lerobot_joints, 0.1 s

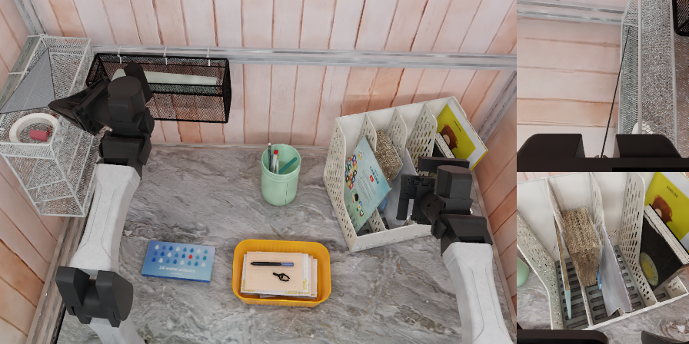R joints -1 72 72 -41 1 1, 342 -314 239, 76 -3 -65, -4 -100 0, 74. L joints -4 99 109 -14 -65 83, 408 450 472, 49 87 -3, 5 -6 -100, 3. Camera -192 26 1134, 57 2 -82, 4 -100 0
{"right_j1.pos": -1.1, "right_j2.pos": 72.5, "right_j3.pos": 72.4, "right_j4.pos": -40.6, "right_j5.pos": 0.7, "right_j6.pos": 0.6, "right_grip.pos": 100, "left_j1.pos": -4.0, "left_j2.pos": 98.6, "left_j3.pos": 109.0, "left_j4.pos": -13.9, "left_j5.pos": -64.6, "left_j6.pos": 82.8, "left_grip.pos": 4}

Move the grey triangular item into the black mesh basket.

{"right_j1.pos": -1.1, "right_j2.pos": 72.5, "right_j3.pos": 72.4, "right_j4.pos": -40.6, "right_j5.pos": 0.7, "right_j6.pos": 0.6, "right_grip.pos": 100, "left_j1.pos": -5.9, "left_j2.pos": 96.2, "left_j3.pos": 105.5, "left_j4.pos": -5.8, "left_j5.pos": -64.1, "left_j6.pos": 92.5, "left_grip.pos": 0}
